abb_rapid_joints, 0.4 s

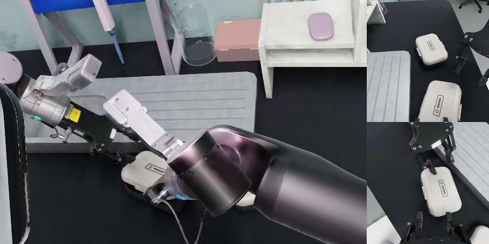R joints 44 35 -66 -123 89 58 -46, 337 48 135, 37 50 -78, 80 -60 0, 40. L joints -59 55 70 -86 -29 14 -63, 422 138 110, 0 -67 -74, -100 0 -1, 41. Camera -5 -189 760, 57 28 -77, 18 -96 -22
T_ROB_R: MoveAbsJ [44.3,34.6,-66.0,-123.4,88.6,58.0,-45.9], vmax, fine, tool0;
T_ROB_R: g_MoveTo 40.5;
T_ROB_L: MoveAbsJ [-58.5,54.7,69.6,-85.8,-29.1,14.2,-62.5], vmax, fine, tool0;
T_ROB_L: g_MoveTo 40.8;

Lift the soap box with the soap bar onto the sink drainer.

T_ROB_R: MoveAbsJ [68.7,43.7,-87.0,-107.7,53.8,46.8,17.4], vmax, fine, tool0;
T_ROB_R: g_MoveTo 39.7;
T_ROB_L: MoveAbsJ [-52.7,64.1,70.0,-84.5,-29.8,2.5,-63.4], vmax, fine, tool0;
T_ROB_L: g_MoveTo 40.0;
